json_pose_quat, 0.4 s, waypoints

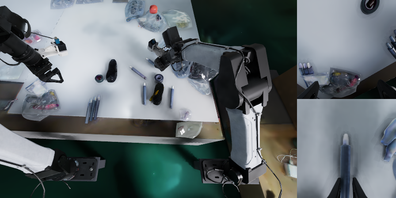R 514 -40 17, 37 41 -83, 74 -67 0, 21. L 358 405 138, 9 -2 -100, -66 -75 -4, 94. Camera 51 -3 554, 42 1 -91, 1 -100 -1
{"right": {"position": [0.514, -0.040, 0.017], "rotation": [0.118, -0.875, -0.387, -0.266], "gripper": 0.021}, "left": {"position": [0.358, 0.405, 0.138], "rotation": [0.006, -0.933, 0.356, -0.045], "gripper": 0.094}}

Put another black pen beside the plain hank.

{"right": {"gripper": 0.010}, "left": {"rotation": [0.006, -0.933, 0.357, -0.045], "gripper": 0.095}}
